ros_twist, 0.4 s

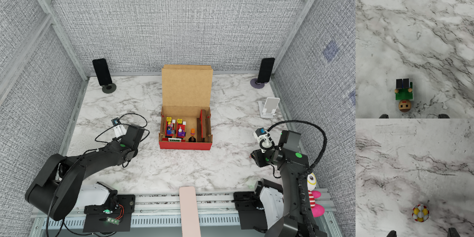R 178 -323 70, 49 12 -86, 25 -97 0, 41. L 285 283 58, 68 41 -61, 49 -87 -4, 42. Camera -144 30 856, 55 -1 -84, -2 -100 0

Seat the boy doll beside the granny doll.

right_twist: {linear: {x: 0.000, y: 0.000, z: 0.000}, angular: {x: 0.00, y: 0.00, z: 0.00}}
right_gripper: {position: 0.041}
left_twist: {linear: {x: -0.001, y: 0.006, z: -0.009}, angular: {x: -0.03, y: -0.07, z: 0.05}}
left_gripper: {position: 0.043}
